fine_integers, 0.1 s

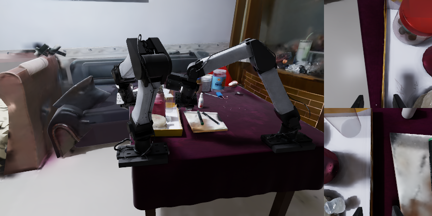R 224 97 94, 58 -1 -81, -12 -99 -7, 34. L 268 356 95, 58 -11 -80, -10 -99 6, 35. Camera -588 315 458, 91 -12 -40, -13 -99 0
22406,9746,9367,-29531,2201,-9525,3414,26776,35605,9528,28972,-1156,9439,3468

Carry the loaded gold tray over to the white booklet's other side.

22986,9869,8855,-29404,2455,-10117,3409,27170,35358,9295,28784,-1368,9548,3427
